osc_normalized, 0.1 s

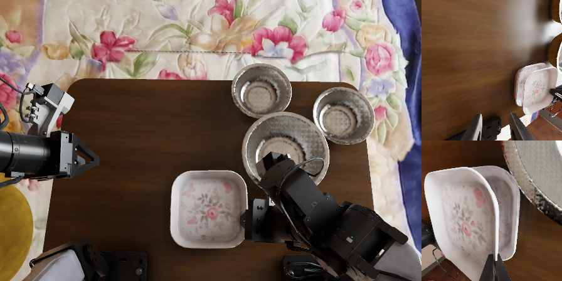R 96 -56 67, 8 51 -85, -1 -86 -51, 2. L 185 225 138, 12 -49 -87, 0 -87 49, 32. Camera 55 4 719, 28 1 -96, 2 -100 -1

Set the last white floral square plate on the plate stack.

[0.000, -0.001, -0.023, -0.001, 0.001, 0.006, 1.00, 0.000, 0.000, 0.000, 0.000, 0.000, 0.000, 0.28]
